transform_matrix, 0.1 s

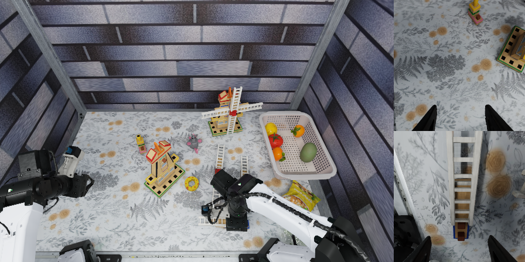R 131 -190 73, -2 -1 -100, 100 -4 -2, 66. L 218 322 206, 56 -10 -82, -18 -98 0, 57. Camera -120 -59 874, 64 0 -77, 0 -100 0
right matrix: 0.038 0.999 -0.016 0.131 0.999 -0.038 -0.012 -0.190 -0.012 -0.016 -1.000 0.073; gripper: 0.066
left matrix: 0.807 -0.183 0.561 0.218 -0.150 -0.983 -0.105 0.322 0.571 0.000 -0.821 0.206; gripper: 0.057

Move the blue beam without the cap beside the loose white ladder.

right matrix: 0.037 0.999 0.003 0.134 0.999 -0.037 0.006 -0.185 0.006 0.002 -1.000 0.056
left matrix: 0.807 -0.182 0.562 0.218 -0.150 -0.983 -0.104 0.322 0.571 -0.001 -0.821 0.206
